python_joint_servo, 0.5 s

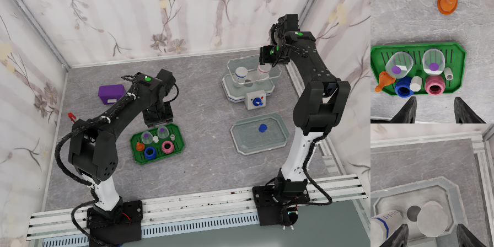R joints -4 117 108 -49 -1 0, 516 -361 176, 52 -5 -85, -10 -99 0, 62. L joints -35 107 90 -71 1 -42, 296 110 122, 2 -1 -100, 15 -99 1, 46. Camera -108 42 872, 46 -3 -89, -11 -99 -2
right.servo_j([-0.077, 2.048, 1.883, -0.858, -0.014, -0.006])
right.gripper.move(0.062)
left.servo_j([-0.612, 1.876, 1.570, -1.247, 0.012, -0.725])
left.gripper.move(0.046)

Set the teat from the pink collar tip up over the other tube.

left.servo_j([-0.484, 2.341, 2.168, -1.403, 0.013, -0.016])
left.gripper.move(0.034)
